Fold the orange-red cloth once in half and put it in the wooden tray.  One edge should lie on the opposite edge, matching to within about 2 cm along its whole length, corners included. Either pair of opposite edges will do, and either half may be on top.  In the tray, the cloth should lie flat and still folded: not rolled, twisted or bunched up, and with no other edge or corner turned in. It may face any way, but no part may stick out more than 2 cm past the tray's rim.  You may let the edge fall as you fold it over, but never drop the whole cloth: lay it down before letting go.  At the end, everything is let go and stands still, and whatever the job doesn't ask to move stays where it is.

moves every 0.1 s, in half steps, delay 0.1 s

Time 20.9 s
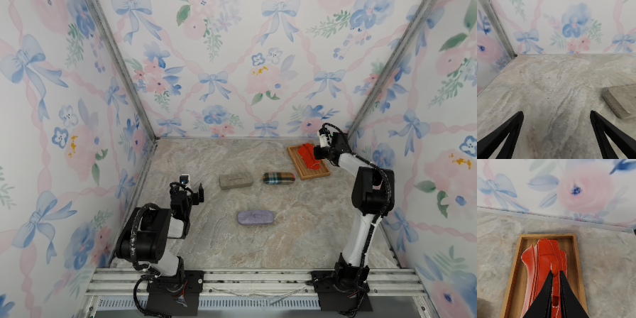C550 R606700429485564575598501519009 L447701375497531595600503502093

R518538509
R521538509
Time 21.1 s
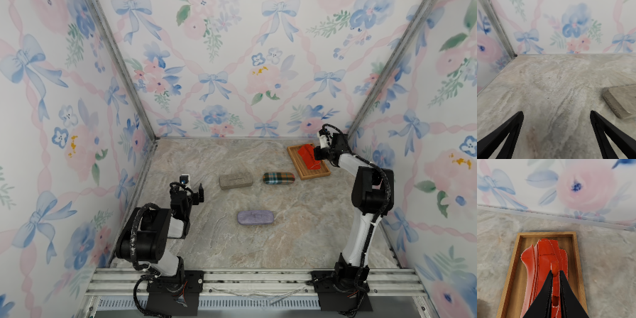C550 R607701429485565575598501519009 L447701375497531595600503502093

R519538510
R519536510
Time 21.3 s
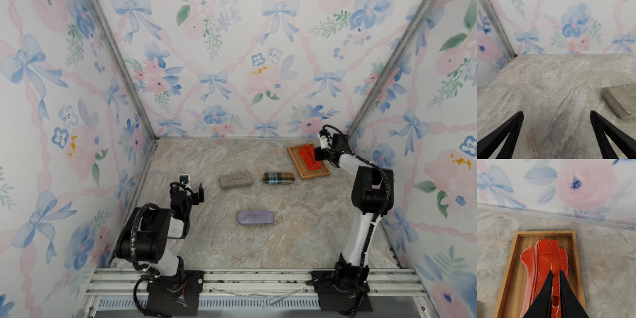C550 R608702429485565575598501519009 L447701375497531595600503502093

R515530508
R512526508
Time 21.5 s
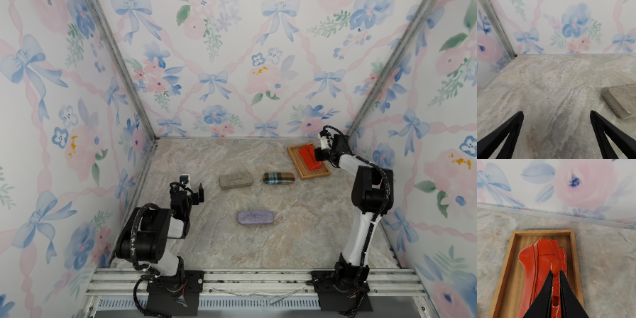C550 R609703429485565575598501519009 L447701375497531595600503502093

R508522506
R508524506
